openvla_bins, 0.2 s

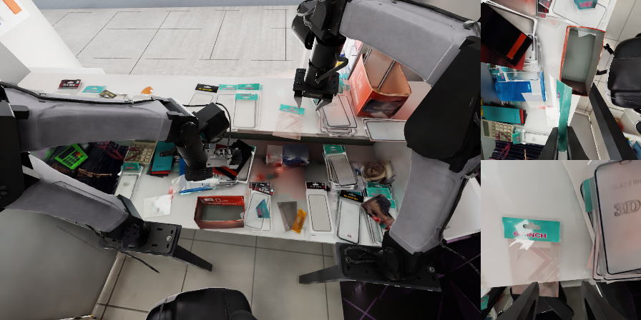R 188 -153 564, 8 43 90, 97 18 -17, 44. L -105 43 601, 7 49 87, 13 86 -49, 9. Camera 474, -6 -53 -84

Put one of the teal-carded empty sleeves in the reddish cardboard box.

126 131 136 128 128 128 121 137 145 135 122 131 145 0
